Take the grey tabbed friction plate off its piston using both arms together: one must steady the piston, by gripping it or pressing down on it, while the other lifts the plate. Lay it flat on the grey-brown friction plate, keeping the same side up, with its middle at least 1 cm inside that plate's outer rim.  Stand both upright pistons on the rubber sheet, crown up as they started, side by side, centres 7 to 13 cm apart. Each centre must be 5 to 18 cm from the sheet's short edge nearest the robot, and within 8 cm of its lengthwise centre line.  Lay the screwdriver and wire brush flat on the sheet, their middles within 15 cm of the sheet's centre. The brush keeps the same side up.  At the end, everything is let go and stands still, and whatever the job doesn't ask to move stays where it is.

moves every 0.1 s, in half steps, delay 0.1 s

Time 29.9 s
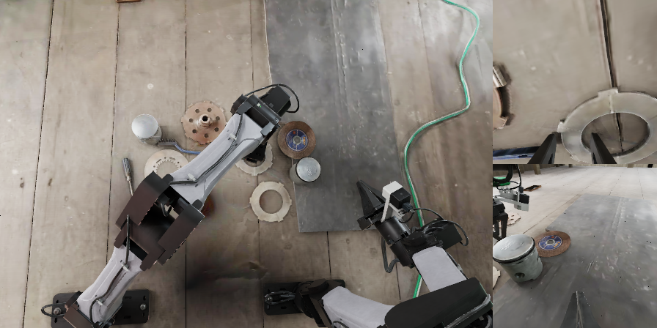C577 R593679277457529585589500545000 L522698299499600498597500476035

hold
L500502502500500500493
L500502502500500500493
L500502502500500500486
L498502502500500500486
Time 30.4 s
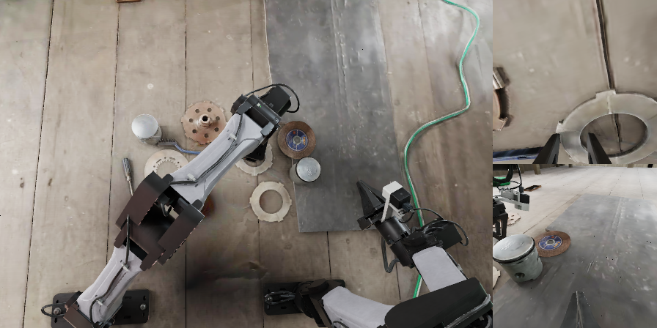C577 R593679277457529585589500545000 L522698299500600498597500476027

L498502500500500502486
L496502500500500502488
L496502500500500502493
L496502500500500502493
L496502500500500502493
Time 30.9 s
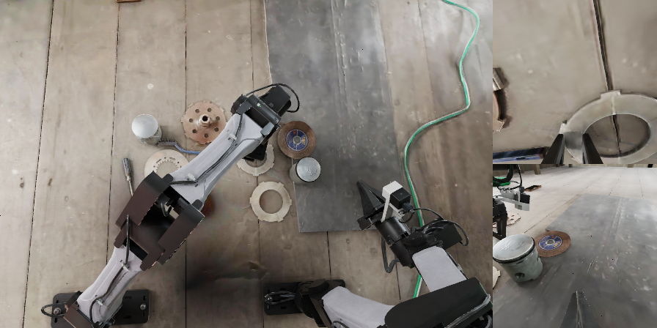C577 R593679277457529585589500545000 L523698299500600498597499476018

L496502500
L496502500
L496502500
L496502500
L496502500
L496502500
hold
L496502500
L496502500
L496502500
L496502500
hold
L492492495498500504490
L491482491
L493468491
L495456492
L503450486500504502490
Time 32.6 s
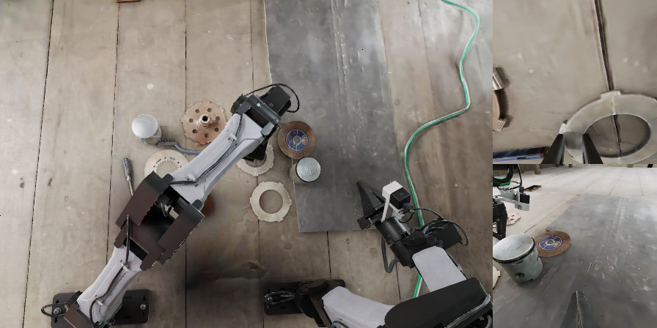C577 R593679277457529585589500545000 L522697299499600498597500476019

L515448485504506496490
L527454470504510494490
L534456457507514493490
L544454433507520493490
L553450418507524491490
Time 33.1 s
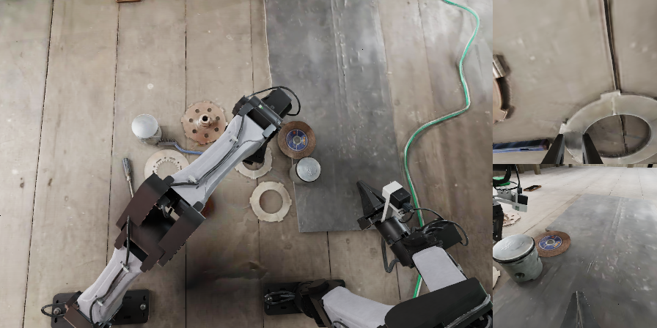C577 R593679277457529585589500545000 L522697296496600496597503474019

L557450410507526491490
L555450414505524488490
L550450426505520486490
L547452438507518487490
L542458451507514485490
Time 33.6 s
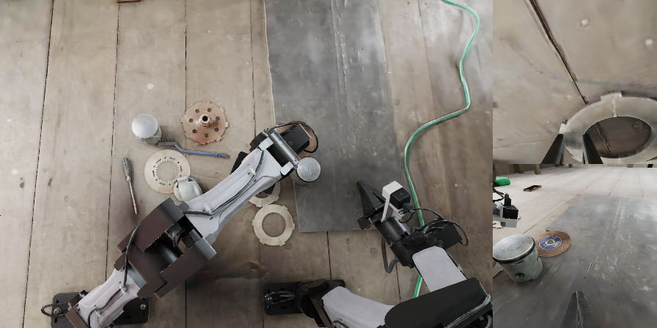C577 R593679277457529585589500545000 L528697279494600496591504459019

L539466459505512484490
L530474470503508486490
L524480476501506488490
L522480478501504490490
L522480478501504490490
